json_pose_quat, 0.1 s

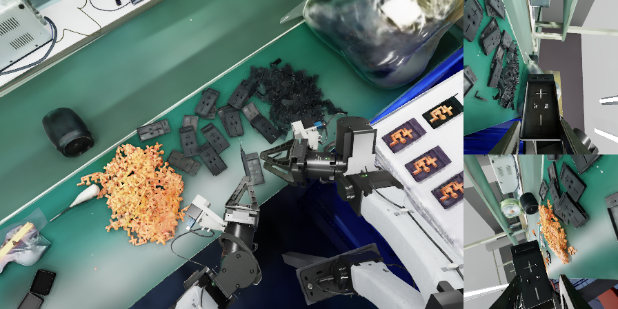R 290 -126 148, 45 82 -34, -36 -18 -91, 41. L 252 -65 156, 89 -45 -9, 11 3 99, 40. Camera 152 -2 779, 27 -8 -96, -31 -95 0
{"right": {"position": [0.290, -0.126, 0.148], "rotation": [0.568, -0.765, 0.294, -0.078], "gripper": 0.041}, "left": {"position": [0.252, -0.065, 0.156], "rotation": [0.589, 0.612, 0.411, 0.332], "gripper": 0.040}}

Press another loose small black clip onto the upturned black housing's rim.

{"right": {"position": [0.300, -0.136, 0.136], "rotation": [0.447, -0.808, 0.368, -0.107], "gripper": 0.026}, "left": {"position": [0.246, -0.055, 0.130], "rotation": [0.533, 0.684, 0.315, 0.385], "gripper": 0.030}}
